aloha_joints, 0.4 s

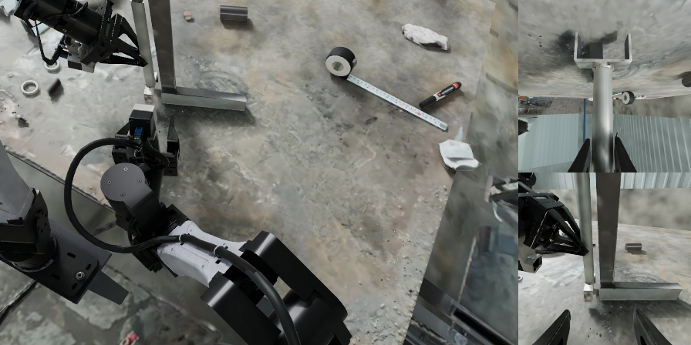R joints 76 139 84 48 50 5, 269 242 112, 90 43 -9, 44 -90 0, 55. L joints 26 106 74 -56 52 -91, 364 331 126, 37 -69 -63, 89 45 3, 20. Camera 2 -3 716, 42 6 -91, 46 -88 15
[0.455, 1.856, 1.291, -0.970, 0.902, -1.585, 0.21, 1.325, 2.430, 1.462, 0.835, 0.874, 0.093, 0.60]

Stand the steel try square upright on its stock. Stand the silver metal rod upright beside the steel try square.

[0.444, 1.849, 1.232, -0.901, 0.905, -1.631, 0.00, 1.325, 2.430, 1.462, 0.835, 0.874, 0.093, 0.61]
